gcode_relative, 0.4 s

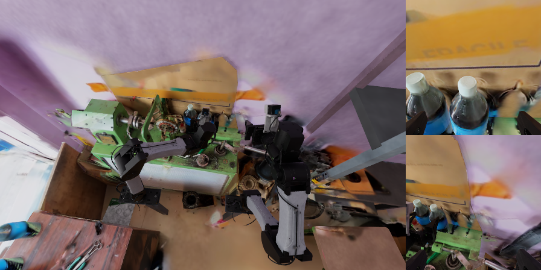R 230 -241 515, 92 16 -36, 18 -98 0, 93. L 379 -35 316, 97 -4 -24, -5 -100 -3, 93. Camera -149 -46 1033, 51 2 -86, 8 -100 2

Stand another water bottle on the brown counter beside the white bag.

T1 G91 G1 X0.0 Y0.0 Z0.0 A0.0 B0.0 C0.0 S93.4
T2 G91 G1 X2.8 Y-0.6 Z-8.2 A-0.1 B-0.3 C2.0 S94.6
